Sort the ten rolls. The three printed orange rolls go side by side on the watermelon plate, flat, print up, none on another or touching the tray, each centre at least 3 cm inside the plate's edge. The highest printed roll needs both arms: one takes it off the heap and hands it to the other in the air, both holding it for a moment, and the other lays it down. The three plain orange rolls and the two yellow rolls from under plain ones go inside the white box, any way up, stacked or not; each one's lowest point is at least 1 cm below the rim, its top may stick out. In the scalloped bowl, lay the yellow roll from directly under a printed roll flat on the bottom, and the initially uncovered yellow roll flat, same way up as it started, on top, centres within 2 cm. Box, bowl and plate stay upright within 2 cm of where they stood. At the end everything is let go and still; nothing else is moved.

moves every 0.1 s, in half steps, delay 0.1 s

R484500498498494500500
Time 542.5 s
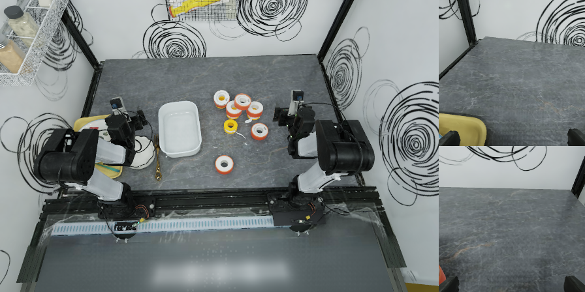C563 R567687391497527596600498504090 L407689384475525594596495527090

R467500497498488500500
R428498492494474501500
R393490489492460501500
R367488485490450501500
R357488486490444501500
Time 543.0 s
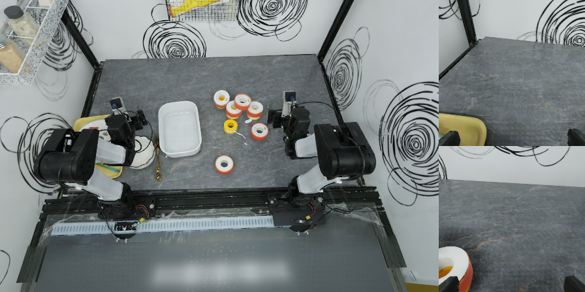C563 R557688389484530594599499517090 L407689384475525594596495527090

R367492487488448502500
R383494486488452502500
R411494488492464501500
R430492490494470501500
R455494494498480500500
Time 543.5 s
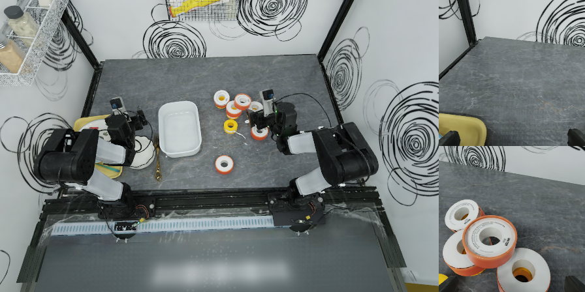C563 R535687387458536583590502544090 L407689384475525594596495527090

R471494498500488500500
R482492503500492500500
R486492502
R486492504
R488490504
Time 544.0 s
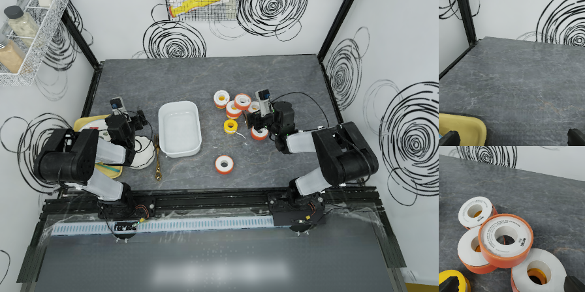C563 R532688386454538580587503549090 L407689384475525594596495527090

R488488504
R492494501
R496498501
hold
hold
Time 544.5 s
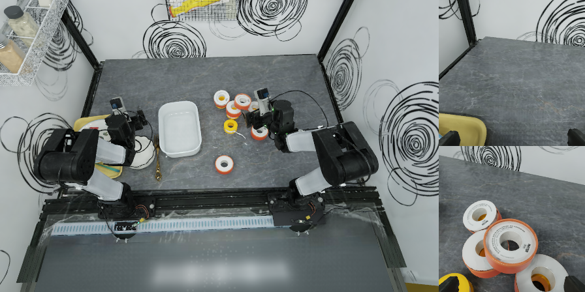C563 R531686386452537579586503551090 L407689384475525594596495527090

hold
R497504507498506502500 L508498499495498495500
R492508513497508507500 L514498500489498492500
R482516527494516513500 L531490502477494481500
R477518540495524519500 L539482507470490472500
R477516552499524518500 L549486503456486462500
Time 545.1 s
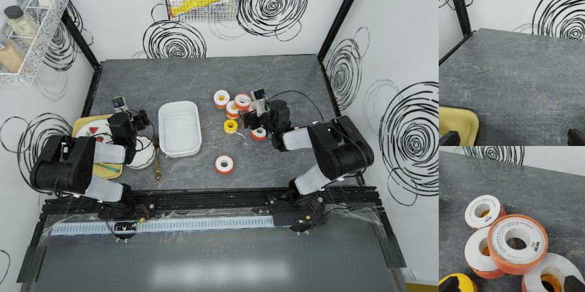C563 R527690387452540578586506550090 L411688384478532592596491526090

R482512557504522516500 L551506491441482458500
R493502553508518513500 L553526478429480456500
R496494543510514511500 L554530470425480456500
R500486528509510509500 L553532464423478456500
R502488516507508505500 L557534462423480454500
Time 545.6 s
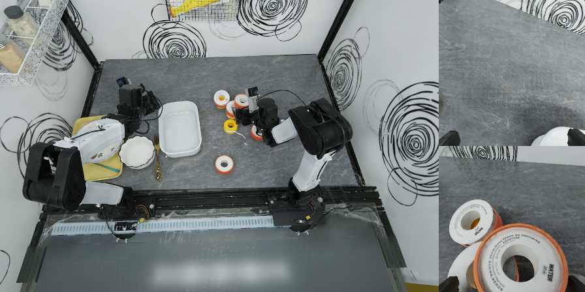C563 R523696395455540580589512544090 L424681389486560579590474536090

R505488507505506505500 L561528459425482452500
R505490507505506503500 L565518456426484452500
R505490507505506503500 L569510458428484452500
R505490507505506503500 L573506459428486452500
R505492505505506503460 L573504457430486451500
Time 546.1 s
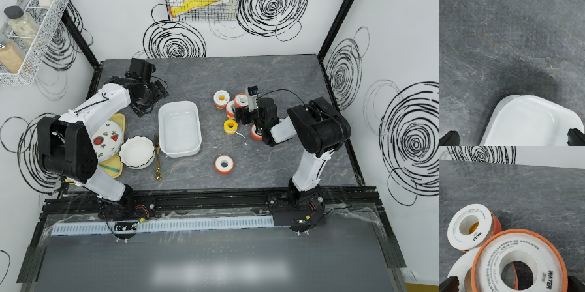C563 R523695396456538581590512543090 L437682388502588548577468556090

R505494503503504504460 L573500457431486453500
R502498500500502502460 L565496456437488456500
R502498498500500500460 L557494460442488462500
R500484498502500500460 L543494460453490470500
R499468496502500500460 L531494465460492477500
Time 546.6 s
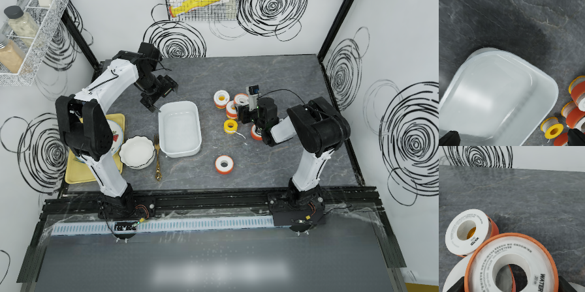C563 R523695397457537582590513541070 L450681387525595518564470570090

R474452486503494495490 L516494471474494486500
R450438475505488491490 L507496479481496493500
R410448460508478485490 L500498484487496496500
R388466449509474479490 L498496488490496497500
R378486441510472472490 L497498492492498499500
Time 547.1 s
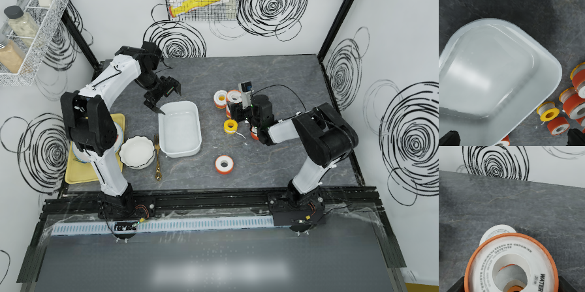C563 R512685393451533580587509549070 L453681384531595508561474575090

R378490441512472468490 L497498492494498499500
R381488446516474467490 L495498495
R382490450516474467490 L495500495
R388500451515476466490
R394504452513478466490
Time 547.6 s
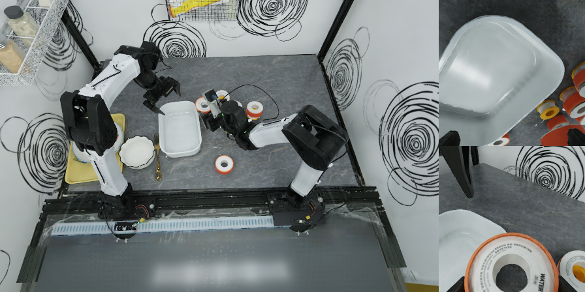C563 R483680379438533571573493568070 L453680383532595506560475576090

R414508462512482468490
R429512470510484472490
R463528483507490477490
R485542492503496481490
R500536498502498486490
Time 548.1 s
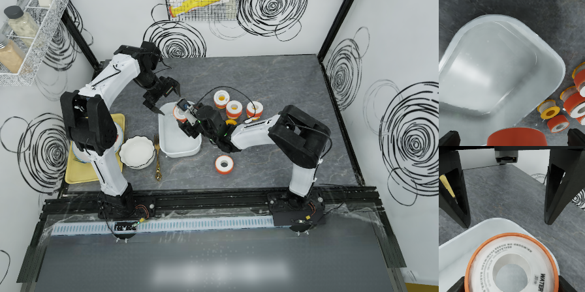C563 R466680372433536565562479576070 L453680383532595506560475576090

R502522502503500490490
R502506502503500493490
hold
hold
hold
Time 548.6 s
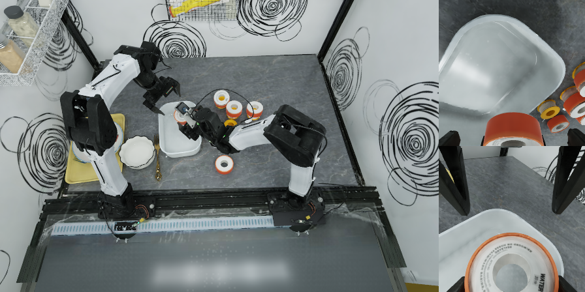C563 R466684372435538565562477575070 L453680383532595506560475576090

hold
hold
hold
L511510494
L521520491
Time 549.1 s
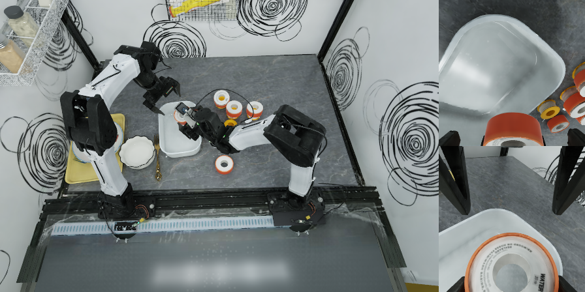C563 R466684372435538566561475575070 L453680383532595506560475576090

L535528479
L548534467
L550522465
L542506472
L522490485508496501500
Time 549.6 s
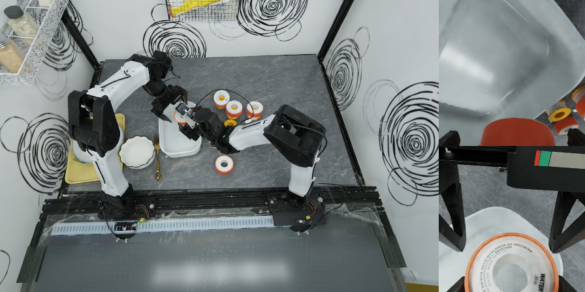C563 R466684372435539565561475575070 L460687378532595501561479576090

L509482493508496501500
L501484496506498501500
L499488494
L499488494
L499488494
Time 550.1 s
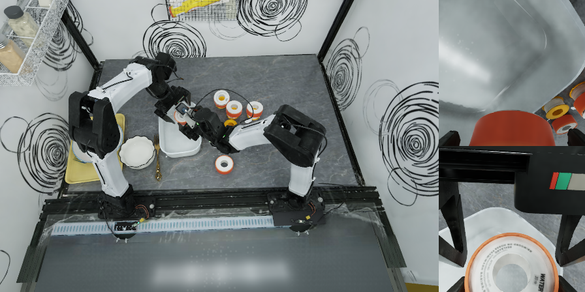C563 R466684372435539565561475575070 L462687377532595503560478577090

L499490494
L499494496
L497500496502500500460
L498504498500500500460
L500504500500500500460
